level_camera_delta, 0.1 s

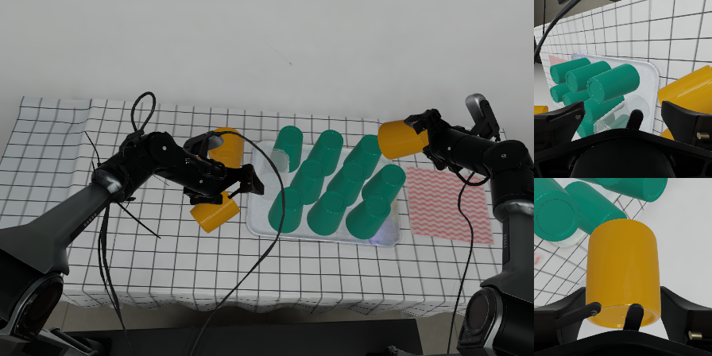R 367 609 425, -19 68 71, -64 -63 44, 72. L -8 671 305, 62 78 6, -78 62 5, 99. Camera 838, 7 89 45, 100 -8 0

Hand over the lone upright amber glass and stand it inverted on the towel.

R546508504499505486459 L483520522512509514501
